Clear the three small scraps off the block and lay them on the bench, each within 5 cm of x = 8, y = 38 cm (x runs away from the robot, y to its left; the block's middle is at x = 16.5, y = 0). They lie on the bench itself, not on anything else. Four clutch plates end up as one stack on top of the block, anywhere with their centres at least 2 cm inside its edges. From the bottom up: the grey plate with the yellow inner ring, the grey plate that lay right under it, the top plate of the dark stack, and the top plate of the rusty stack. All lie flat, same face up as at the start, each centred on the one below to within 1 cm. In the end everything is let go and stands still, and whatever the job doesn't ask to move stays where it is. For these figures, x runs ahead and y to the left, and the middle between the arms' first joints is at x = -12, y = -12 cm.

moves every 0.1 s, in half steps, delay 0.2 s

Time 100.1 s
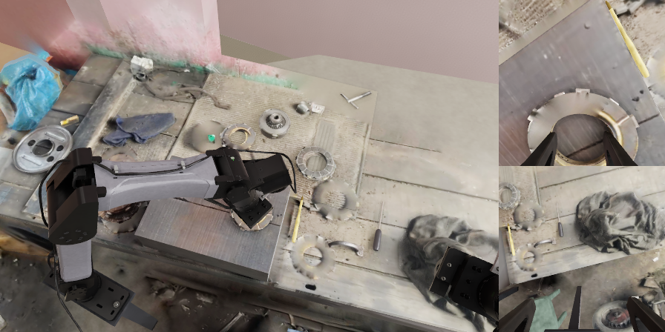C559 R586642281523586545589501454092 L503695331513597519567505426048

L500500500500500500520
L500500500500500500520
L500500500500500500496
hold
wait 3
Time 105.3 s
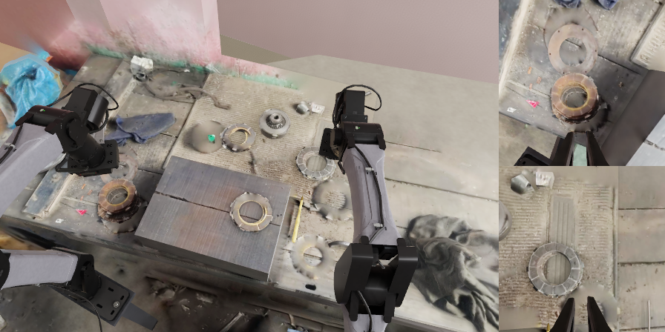C559 R558690375519584551596494473014 L417684352495598521599502517014

R496568542506500492500 L498502488
R496554531506500492500 L499502490
R498558520502500493500 L499502490
R499556515500500494500 L500502489
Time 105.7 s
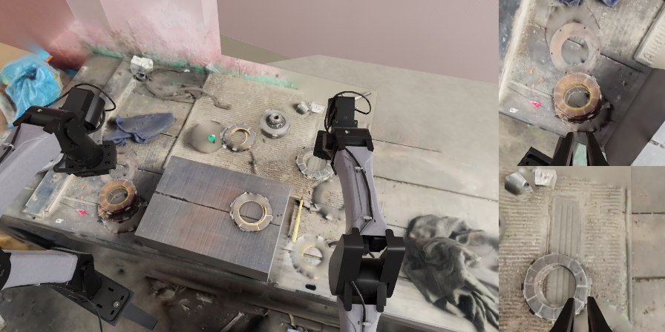C559 R557699380520582553596494473014 L416684352495598521599502516014

R500556511498500494500 L499502490
R500556511495500493500 L499502490
R498558507494500494500 L500502489
R499554504494500494500 L499502490
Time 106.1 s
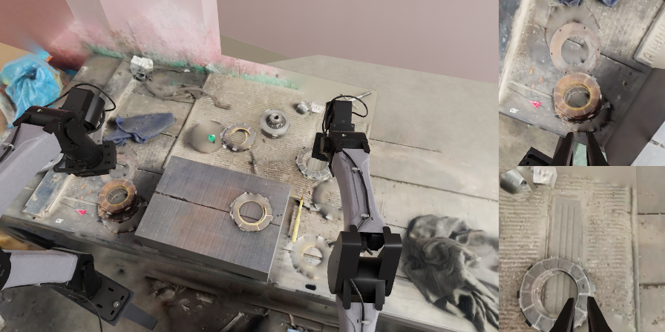C559 R557702382520582554596495473014 L416684352495598521599502515014

R500544506498500494500 L500502489
R499534509 L500502489
R498538507 L499502490
R499538504498500494500 L499500490
